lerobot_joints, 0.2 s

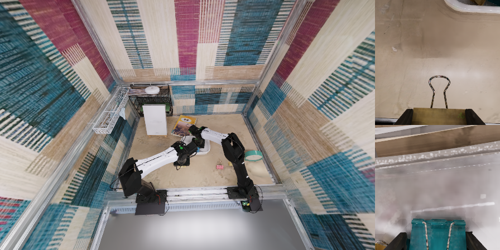R joints 38 126 97 -54 1 49, 352 -30 26, 8 6 -99, -18 -98 -7, 55. L joints -55 86 67 -66 -9 -56, 178 96 123, 14 4 -99, 1 -100 -3, 49. Camera -111 51 901, 63 -1 -78, -4 -100 -2
{"right_j1.pos": 38.4, "right_j2.pos": 126.1, "right_j3.pos": 96.8, "right_j4.pos": -54.0, "right_j5.pos": 1.0, "right_j6.pos": 48.7, "right_grip.pos": 63, "left_j1.pos": -55.1, "left_j2.pos": 86.4, "left_j3.pos": 67.0, "left_j4.pos": -66.4, "left_j5.pos": -8.6, "left_j6.pos": -55.6, "left_grip.pos": 56}

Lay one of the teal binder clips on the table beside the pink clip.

{"right_j1.pos": 38.1, "right_j2.pos": 125.6, "right_j3.pos": 96.3, "right_j4.pos": -53.9, "right_j5.pos": 1.0, "right_j6.pos": 48.9, "right_grip.pos": 40, "left_j1.pos": -55.5, "left_j2.pos": 86.7, "left_j3.pos": 65.4, "left_j4.pos": -63.9, "left_j5.pos": -9.4, "left_j6.pos": -56.1, "left_grip.pos": 40}
